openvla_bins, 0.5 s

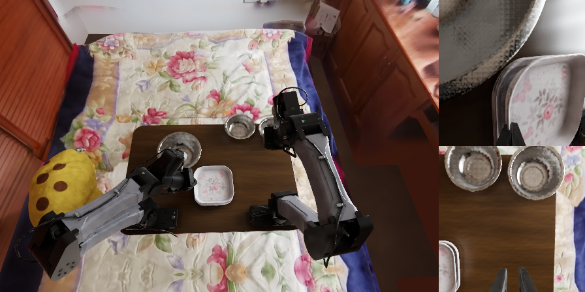R 183 -15 796, -1 12 99, 100 -2 1, 13. L -93 133 888, 53 18 83, 83 -31 -47, 2. Camera 890, 1 -48 -87

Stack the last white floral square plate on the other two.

128 128 128 128 128 128 36 128 128 128 129 128 128 0
